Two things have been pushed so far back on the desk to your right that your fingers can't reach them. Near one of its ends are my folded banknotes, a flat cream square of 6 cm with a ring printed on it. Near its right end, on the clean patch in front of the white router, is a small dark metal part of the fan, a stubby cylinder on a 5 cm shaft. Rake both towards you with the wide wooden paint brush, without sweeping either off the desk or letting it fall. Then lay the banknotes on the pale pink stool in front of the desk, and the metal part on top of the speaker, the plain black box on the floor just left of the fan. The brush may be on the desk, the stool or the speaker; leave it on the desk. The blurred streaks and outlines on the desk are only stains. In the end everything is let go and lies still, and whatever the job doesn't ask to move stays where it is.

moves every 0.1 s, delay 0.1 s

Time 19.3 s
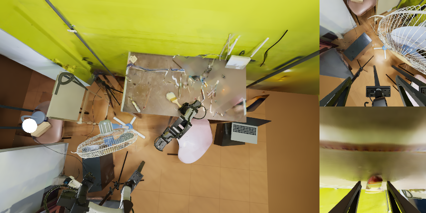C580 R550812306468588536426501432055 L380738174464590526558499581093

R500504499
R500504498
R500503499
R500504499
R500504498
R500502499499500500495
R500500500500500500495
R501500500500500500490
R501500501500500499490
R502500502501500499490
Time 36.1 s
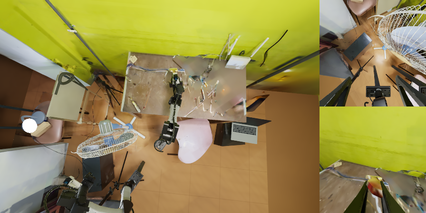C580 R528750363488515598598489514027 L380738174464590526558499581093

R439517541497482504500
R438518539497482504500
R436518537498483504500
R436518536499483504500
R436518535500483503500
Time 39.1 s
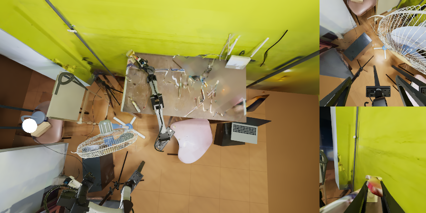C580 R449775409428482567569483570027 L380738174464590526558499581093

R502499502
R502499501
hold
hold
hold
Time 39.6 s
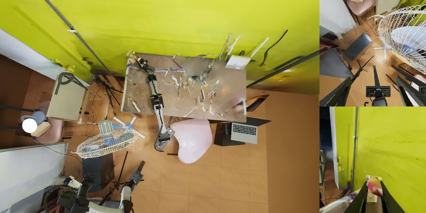C580 R449775410428482567570483570027 L380738174464590526558499581093

hold
R500501500499500499500
R499501501499500497500
R497502502497501494500
R495504503495501492500
R494503504494502490500
R493498503494501489500
R492491502495501489500
R490482501497501489500
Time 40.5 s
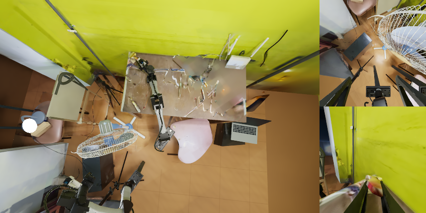C580 R449783411429494570570483570027 L380738174464590526558499581093

R489476501498500490500
R489478500497500490500
R491483497496500490500
R493488495495500489500
R495490494495500491500
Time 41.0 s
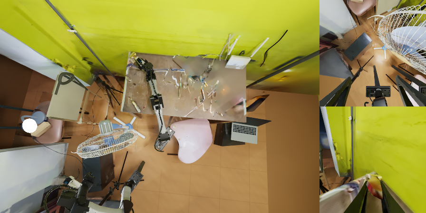C580 R448783412430505571569478569027 L380738174464590526558499581093

R496493493495499492500
R495494493496499494500
R495494493497498496500
R495493493497499497500
R495492492497499497505
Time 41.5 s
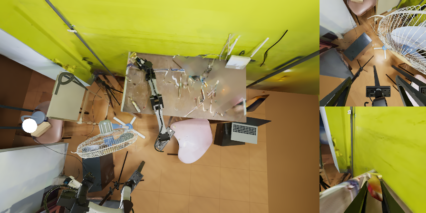C580 R448782412431511571568476569027 L380738174464590526558499581093

R495492492497499497500
R495490491497499497500
R495489490497499497500
R495488488497499497500
R495486486497500497500
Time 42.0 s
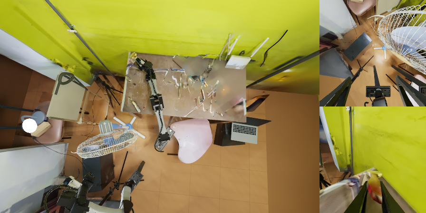C580 R449783411432514572569477569027 L380738174464590526558499581093

R495485485497500497500
R494483483497500497500
R494481483498500497500
R495481481498501497500
R496480480498501496500
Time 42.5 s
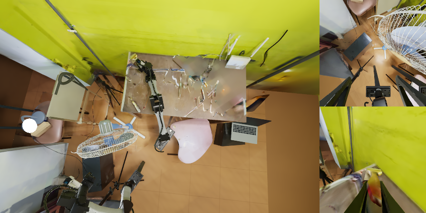C580 R451784407435520574570478568027 L380738174464590526558499581093

R497480479498501496500
R497480478498501496500
R498480477497501497500
R498480476497502497500
R498481475497502497500
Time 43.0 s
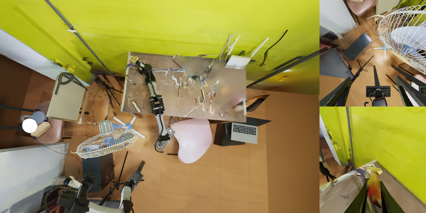C580 R453783400440527575572479566026 L380738174464590526558499581093

R499482474498502496500
R499482473498501497500
R500482473498501497500
R501482472498501497500
R501482471498501497500
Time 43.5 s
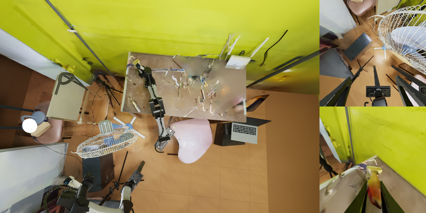C580 R455782392445533577575479563026 L380738174464590526558499581093

R501482469498501497500
R500483468498501497500
R501483467498501498500
R501484467498501498500
R503485466498501498500
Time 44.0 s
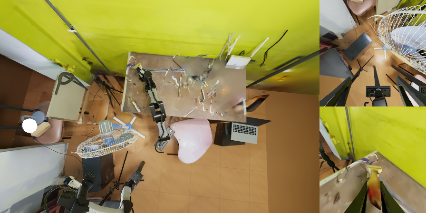C580 R458781381450539577577479560026 L380738174464590526558499581093

R503485465498501498500
R504485462497500498500
R504484460495500498500
R505484458494500497500
R506485457494500497500
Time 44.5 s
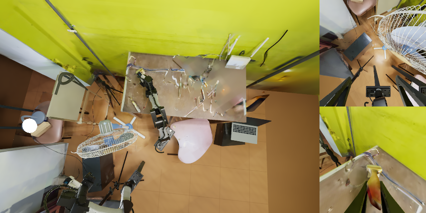C580 R462779369454545577578479559026 L380738174464590526558499581093

R506487456494500497500
R507490455493499497500
R508491455492498497500
R508491454492498497500
R509492454492497496500
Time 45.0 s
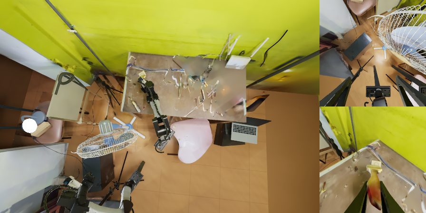C580 R467776354458552574579481558026 L380738174464590526558499581093

R510494454491496496500
R510496456492496496500
R510498458493495496500
R509500466494495497500
R505500474495495498500
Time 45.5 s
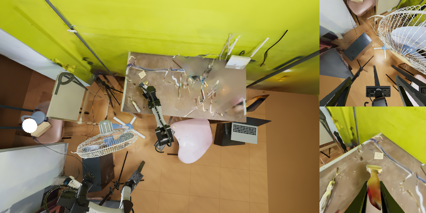C580 R472774340460560570578482560026 L380738174464590526558499581093

R502490483497496499500
R499479488498496500500
R500464496500497501500
R502451505503498502500
R508451514506500503500
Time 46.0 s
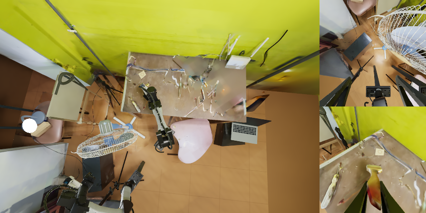C580 R474770338462563567577482561026 L380738174464590526558499581093

R514459518507502504500
R509476510504500503500
R502487503501498502500
R495493498500496502500
R492494497500496502500
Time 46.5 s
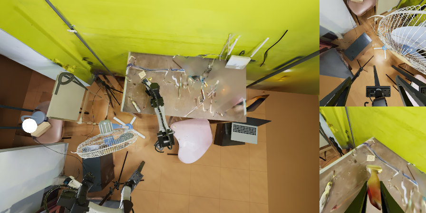C580 R480760344465557574581480555026 L380738174464590526558499581093

R493493497500496502500
R493493497500496501500
R494493497500496501500
R495495498501497501500
R497498498
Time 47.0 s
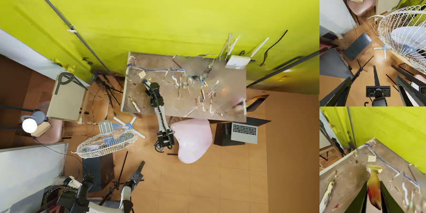C580 R478758344462557573580481556026 L380738174464590526558499581093

R498499498
hold
R513500515505504501500
R527501531509508503500
R545504543514512505500
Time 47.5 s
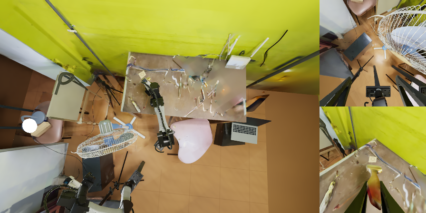C580 R478758345461555574580481557026 L380738174464590526558499581093

R558509549517516505500
R563510543519516505500
R563505539521515505500
R565498531523515504500
R567494526524515503500
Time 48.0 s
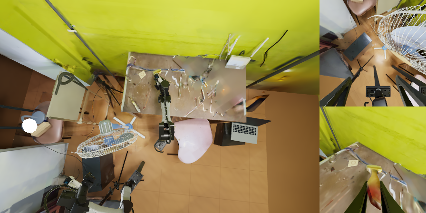C580 R502764361475541588590476537026 L380738174464590526558499581093

R565493517524514502500
R561493511523513501500
R549493504520510501500
R538491501517508500500
R522490499512505500500
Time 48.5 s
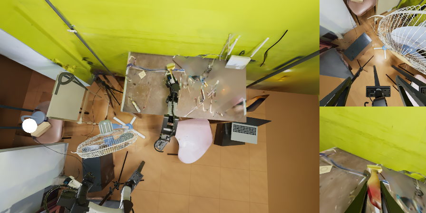C580 R526765366491520598595471514026 L380738174464590526558499581093

R510492499509502501500
R504497499505501501500
R504502498503501502500
R505506498
R506508498500502502500
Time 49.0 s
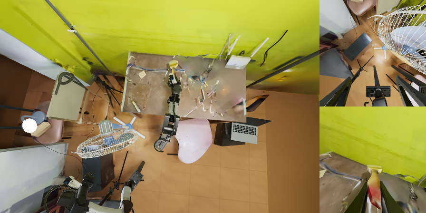C580 R529761366493511599594469511026 L380738174464590526558499581093

R504508498
R504505499
R504500499
R503499500
hold
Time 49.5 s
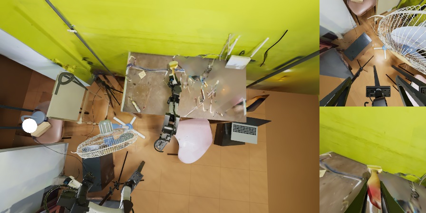C580 R530763366493511599595471510026 L380738174464590526558499581093

hold
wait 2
R501511498
R502522496500500501500
R504537494500500502500
R505545492500500503500
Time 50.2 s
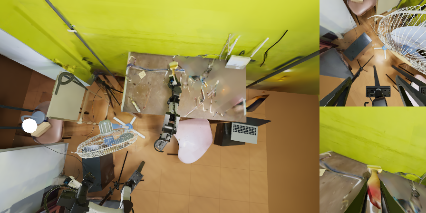C580 R530767365493512599595471510026 L380738174464590526558499581093

R505543491502500503500
R503537490504499502500
R500525488506499501500
R498518485507498500500
R496510485506498499500
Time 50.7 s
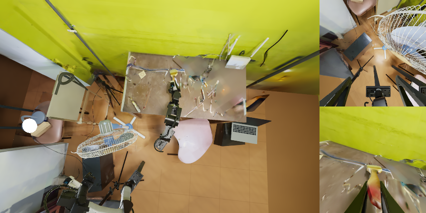C580 R532789360495516599597476509026 L380738174464590526558499581093

R496512484502498498500
R495516483494500495500
R495521481486501491500
R496528478479503487500
R497531475474505485500
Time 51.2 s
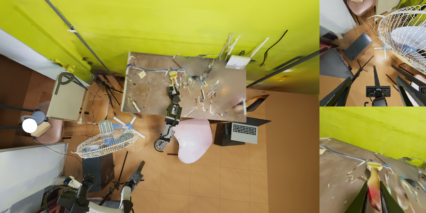C580 R532793353496517599595471508026 L380738174464590526558499581093

R496537475470508483500
R496544473467510482500
R498546474469511484500
R501544473472510486500
R502536477478507491500
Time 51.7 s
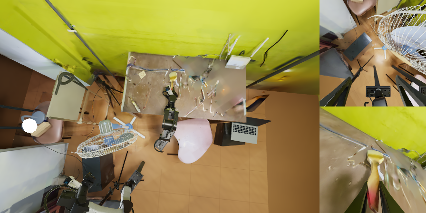C580 R530800347511540591590456508026 L380738174464590526558499581093

R502524482484504494505
R501514488490502496500
R499508491493500497500
R498506493494500498500
R497505493494500498500
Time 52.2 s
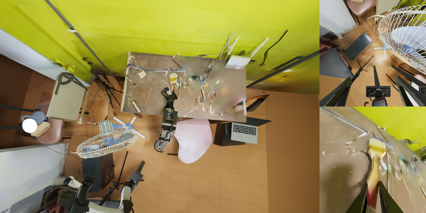C580 R531806344518549585588453509024 L380738174464590526558499581093

R497505494495499499500
R497505495496499499500
R498505497
R498504498
R498502499
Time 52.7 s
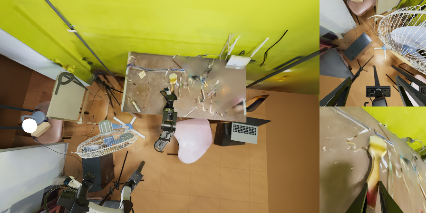C580 R531807342519553583587452511024 L380738174464590526558499581093

R498500500500499501505
R498499501
R499499501
R499499501
R499498501
hold
R500498501
hold
R500499501
R500499501501500500540
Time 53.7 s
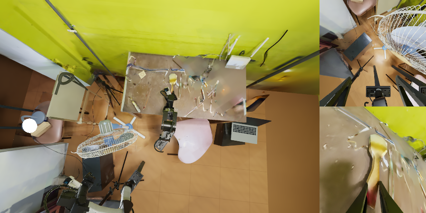C580 R531808342519554582587452512024 L380738174464590526558499581093

R500499501501500500540
R500498501501500500540
R500500501501500500529
R500502500500500500520
R500505498498500500506
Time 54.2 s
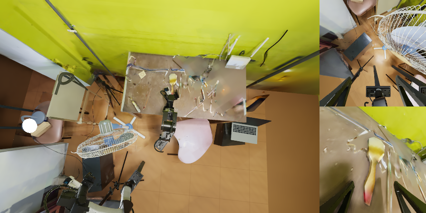C580 R531806343519551584587451510088 L380738174464590526558499581093

R500507498
R500507498
R500507498
R499501495
R499495493
R496486491
R494477490498499501500
R489469499500498502500
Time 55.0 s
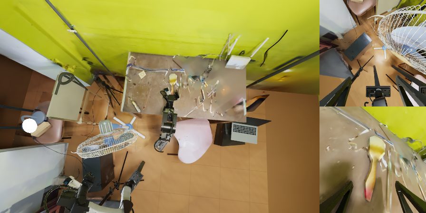C580 R530805341518554582587452512091 L380738174464590526558499581093

R485465509501497503500
R476468523500496505500
R470467535500495507500
R460473544497493509500
R453483548492492511500
